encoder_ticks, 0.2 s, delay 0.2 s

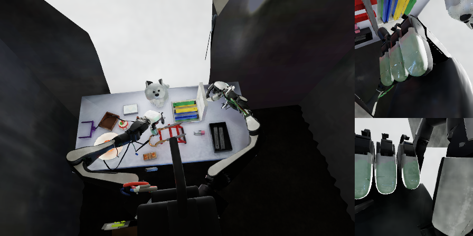R joints -42 -60 100 -38 32 33, 568 -255 171, -3 94 -35, -100 -3 -1, 20, tips 30 89 68, 35 45 74, 15 70 -3, 30 67 -19, 44 66 -31. L joints 15 -49 35 -102 -21 147, 366 69 164, -15 -34 -93, 92 -39 0, 69, tips 4 -123 87, 4 -29 91, 16 -80 19, 36 -79 13, 54 -79 7. Camera -182 -5 1281, 48 -3 -88, -9 -100 -1
1568,1368,3191,1618,2407,2419,20,30,89,68,35,45,74,15,70,-3,30,67,-19,44,66,-31,2217,1488,2448,885,1805,3715,69,4,-123,87,4,-29,91,16,-80,19,36,-79,13,54,-79,7

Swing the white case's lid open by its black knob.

1427,1301,3345,1685,2531,2442,0,30,89,68,35,45,74,15,70,-3,30,67,-19,44,66,-31,2217,1488,2448,885,1805,3715,75,4,-122,87,4,-30,91,16,-80,19,36,-79,13,54,-79,7
